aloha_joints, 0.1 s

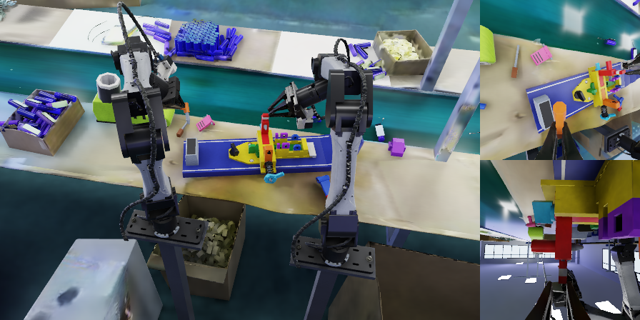R joints 10 122 98 -71 -61 82, 362 -7 138, -20 85 -48, -97 -24 -3, 18. L joints 24 78 70 -68 33 13, 282 243 189, 40 -42 -81, 1 -89 46, 7. Camera -579 -89 970, 66 12 -74, 19 -98 0
[0.414, 1.359, 1.215, -1.181, 0.580, 0.231, 0.08, 0.176, 2.132, 1.704, -1.236, -1.066, 1.430, 0.19]

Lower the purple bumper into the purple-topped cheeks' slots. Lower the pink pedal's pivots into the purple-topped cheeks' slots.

[0.414, 1.359, 1.215, -1.181, 0.580, 0.231, 0.00, 0.147, 2.115, 1.700, -1.293, -1.019, 1.318, 0.19]
